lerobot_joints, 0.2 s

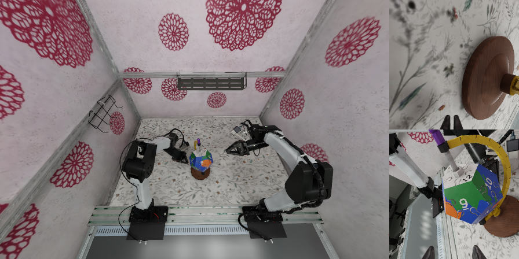R joints 4 94 77 -82 -72 -49, 254 -121 244, -13 94 -31, 66 -15 -73, 36. L joints -15 115 68 -47 42 16, 291 113 30, -21 -63 -75, -41 -64 65, 5. Camera -56 59 799, 64 0 -77, 0 -100 0
{"right_j1.pos": 4.3, "right_j2.pos": 93.8, "right_j3.pos": 76.7, "right_j4.pos": -81.8, "right_j5.pos": -72.4, "right_j6.pos": -48.7, "right_grip.pos": 39, "left_j1.pos": -14.7, "left_j2.pos": 114.9, "left_j3.pos": 68.3, "left_j4.pos": -47.4, "left_j5.pos": 42.1, "left_j6.pos": 15.5, "left_grip.pos": 5}

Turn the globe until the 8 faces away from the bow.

{"right_j1.pos": 4.3, "right_j2.pos": 93.8, "right_j3.pos": 76.7, "right_j4.pos": -81.8, "right_j5.pos": -72.4, "right_j6.pos": -48.7, "right_grip.pos": 38, "left_j1.pos": -8.9, "left_j2.pos": 113.0, "left_j3.pos": 76.6, "left_j4.pos": -63.1, "left_j5.pos": 41.2, "left_j6.pos": 23.8, "left_grip.pos": 40}
